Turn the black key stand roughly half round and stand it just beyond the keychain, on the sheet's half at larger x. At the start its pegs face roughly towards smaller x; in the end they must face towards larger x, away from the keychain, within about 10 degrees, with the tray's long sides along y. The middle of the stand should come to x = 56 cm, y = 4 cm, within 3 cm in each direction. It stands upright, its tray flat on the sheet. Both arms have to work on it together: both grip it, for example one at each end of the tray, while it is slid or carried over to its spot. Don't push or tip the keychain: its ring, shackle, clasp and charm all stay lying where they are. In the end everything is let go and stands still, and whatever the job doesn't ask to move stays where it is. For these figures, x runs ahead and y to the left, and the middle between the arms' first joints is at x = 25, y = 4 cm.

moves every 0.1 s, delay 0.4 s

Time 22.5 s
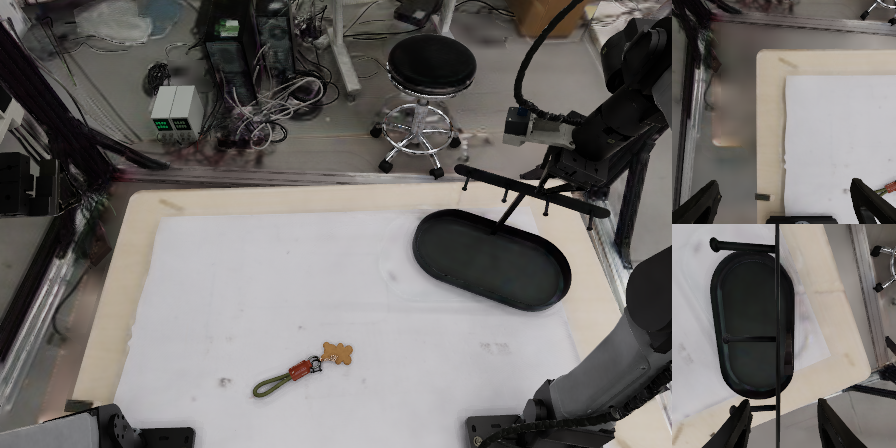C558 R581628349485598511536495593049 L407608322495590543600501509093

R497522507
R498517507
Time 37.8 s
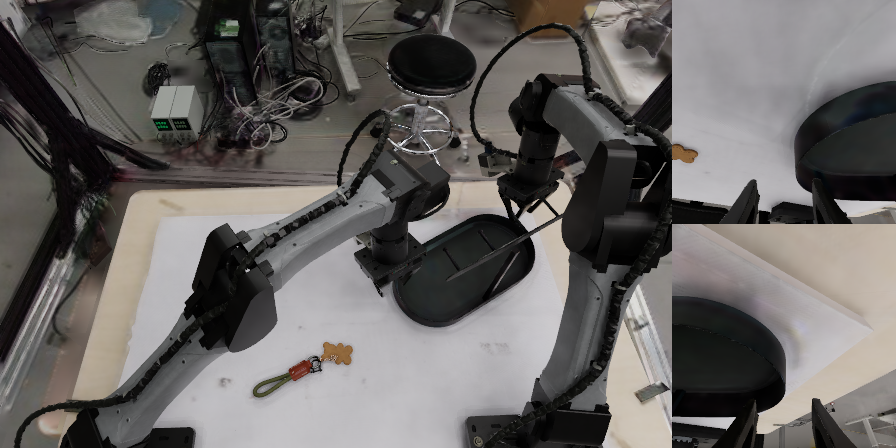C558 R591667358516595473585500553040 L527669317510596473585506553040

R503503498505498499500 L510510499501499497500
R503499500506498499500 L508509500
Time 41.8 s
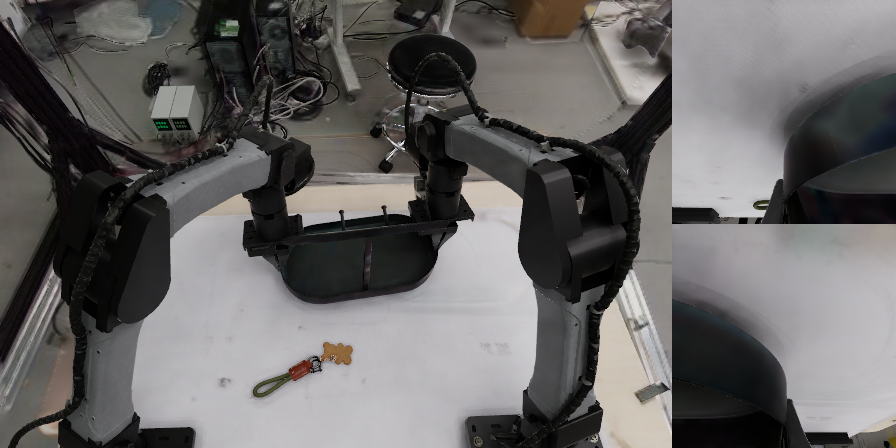C558 R546669342508595469599497517003 L474670328501595470599504515003

R477506494499504502498 L475497502501503500497
R478508494499503502498 L476499501
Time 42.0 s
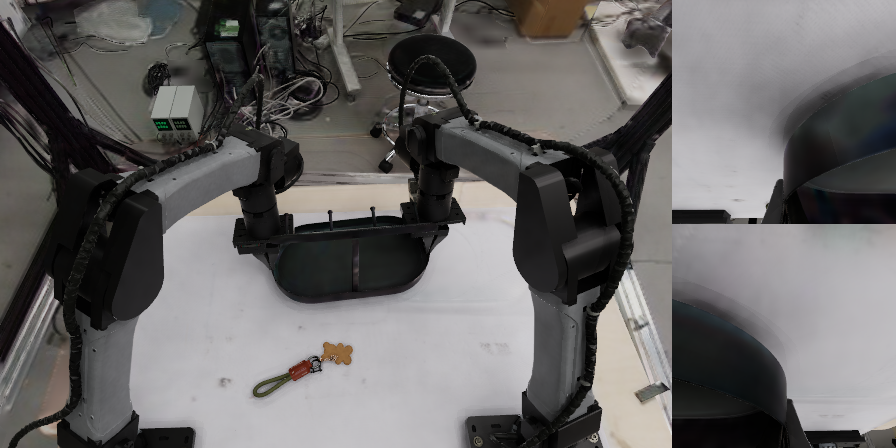C558 R543669341508595468599497514003 L470671329501595470599503512003

R481511494498503502498 L478501500501502501497
R482514495498502503498 L480502499
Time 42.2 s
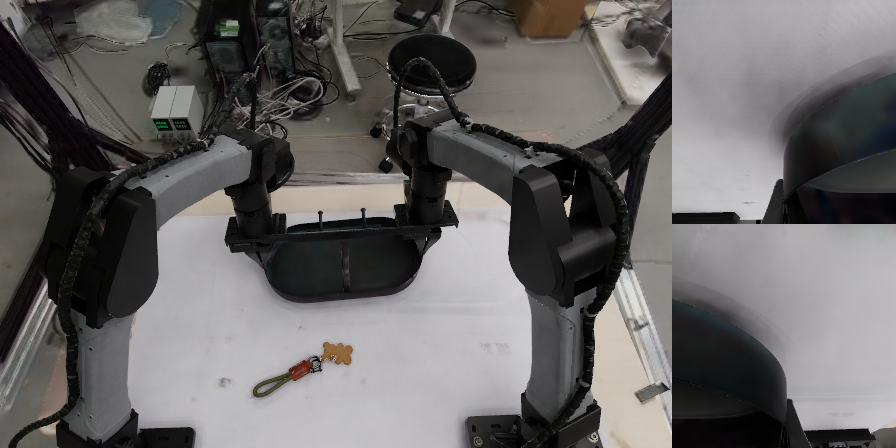C558 R539670339507595469599496511003 L466672330501595470600502508003

R485512496497501503498 L483500498
R488512497497501503498 L486500498
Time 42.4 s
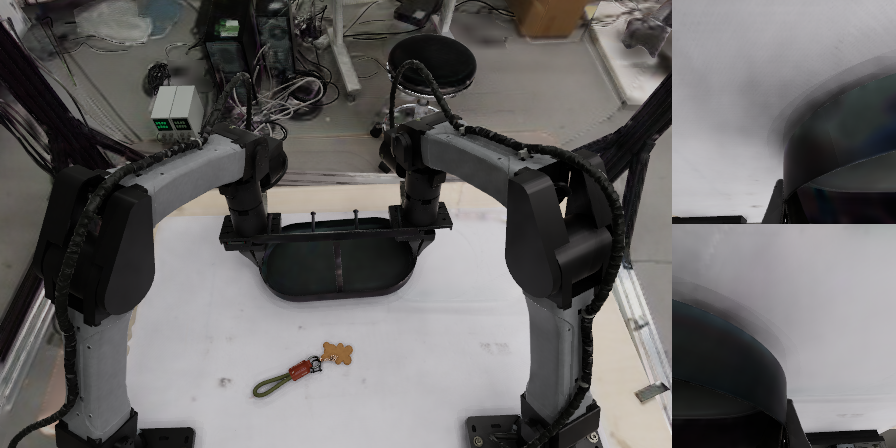C558 R537670339507595470599495509003 L465672331501596470600501507003

R491512497497501503498 L488500498
R492510497497501503498 L490499498
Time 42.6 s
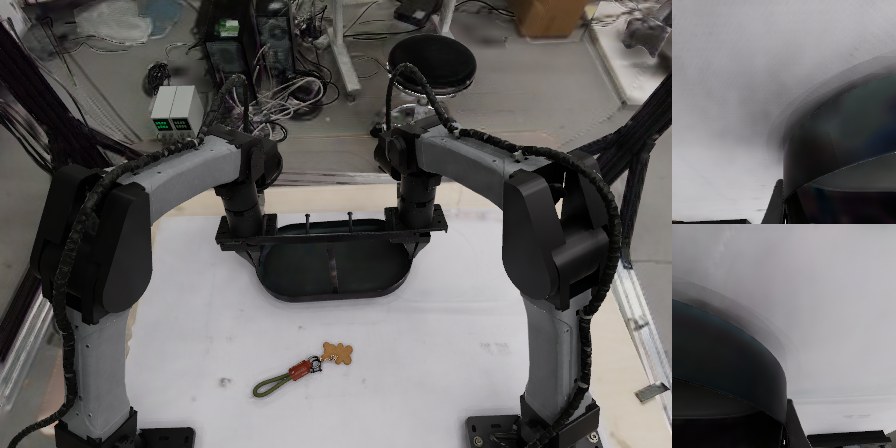C558 R535671339507595470600495508003 L462674331501596471600501506003

R492510496497501502498 L490499497
R493510496497501502498 L491500497
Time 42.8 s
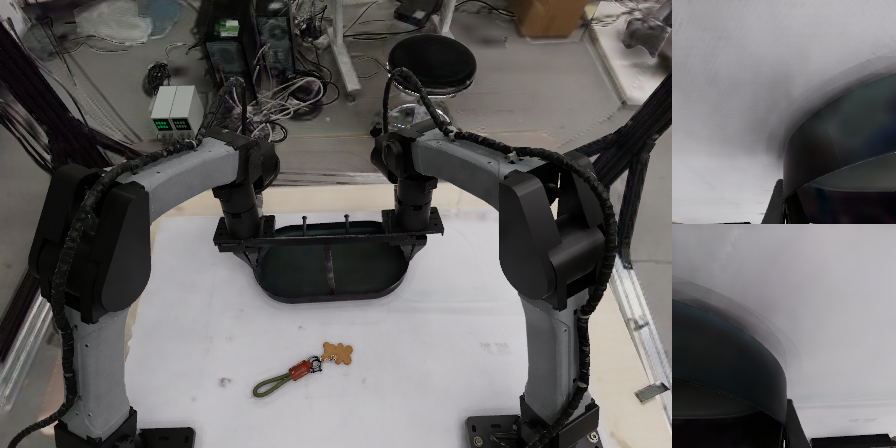C558 R534673339507595470600495508003 L462675331500596471600501506003

R493510496497501502498 L491500497
R493509496497501502498 L491500498
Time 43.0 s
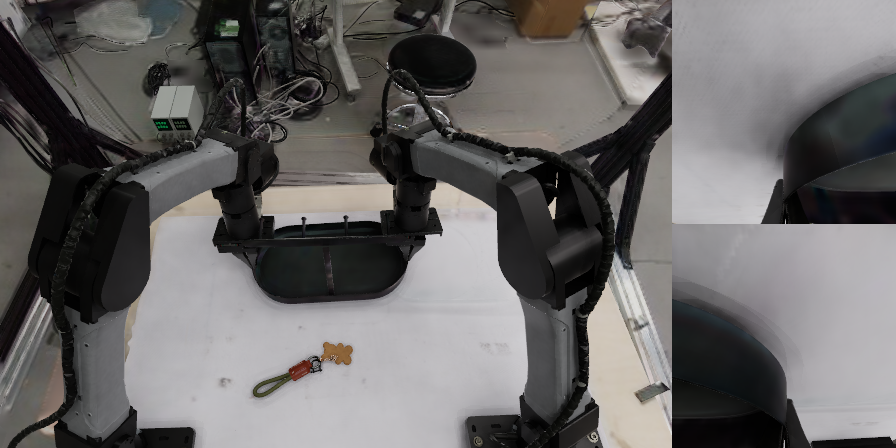C558 R534673339506595471600496508003 L461676331500596471600501505003

R497508497497501502498 L494499498
R500508497497501502498 L497499498
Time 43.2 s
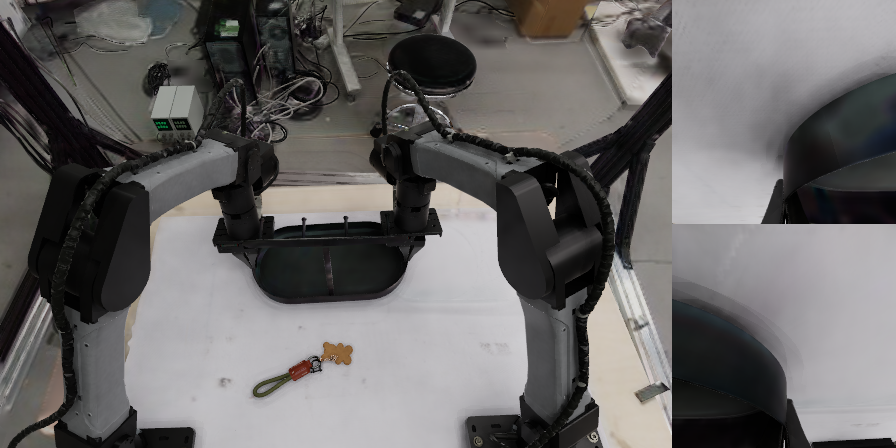C558 R534673339506595471600496508003 L461676331500596471600502505003

R501508497497501501498 L498499498
R499506496497500501534 L499500498500500500533
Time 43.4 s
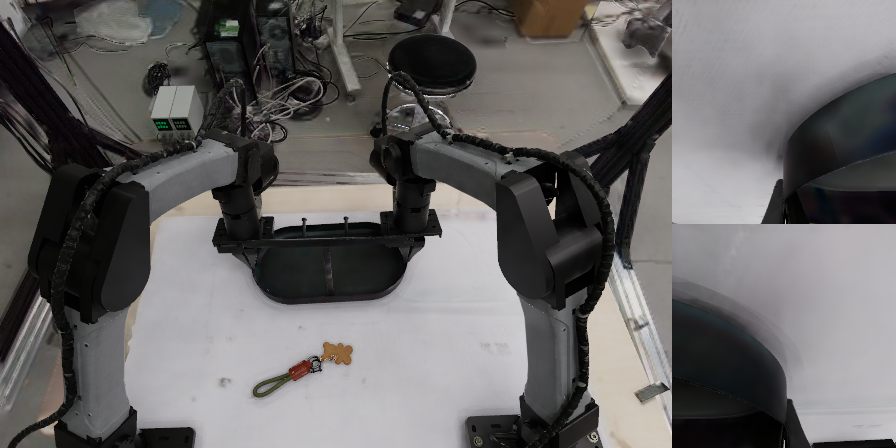C558 R534674338506595470600496508003 L461676331500596471600502505003

R500505496497500501534 L499500499500500500533
R500505497497500500522 L499500499501500500523
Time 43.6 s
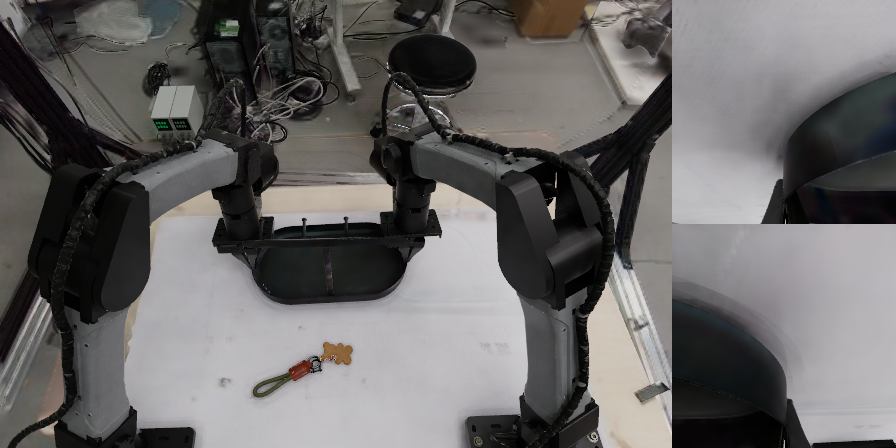C558 R534674338505595470600497508003 L461676331500596471600502505003

R502505497
R502505498
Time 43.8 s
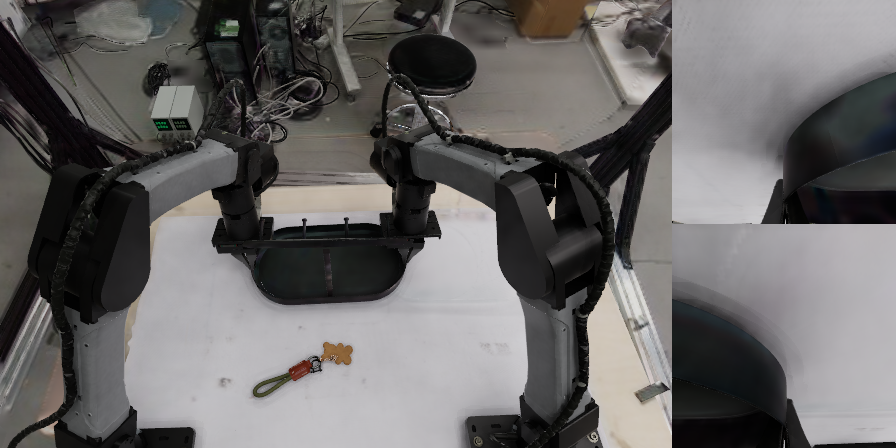C558 R533675338505595470600497508008 L461676331499596471600502505008

R502505498
R502505498
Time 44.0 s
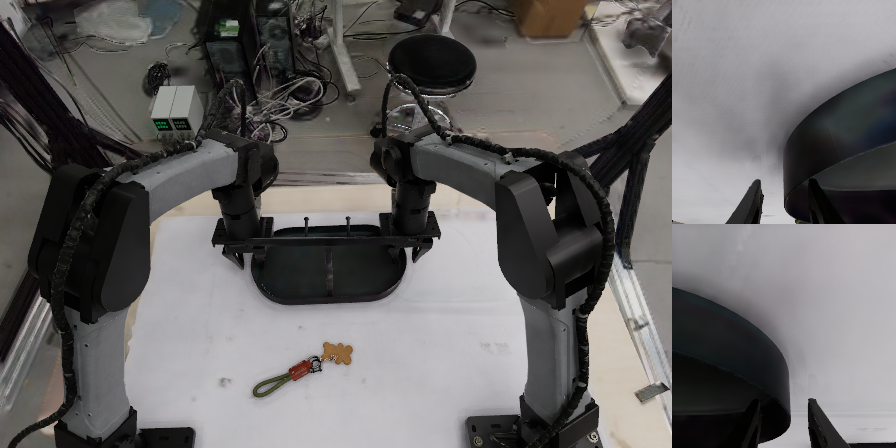C558 R533675338504595470600499507035 L461676331499596471600502505035

R502505499
R501504499 L500498500
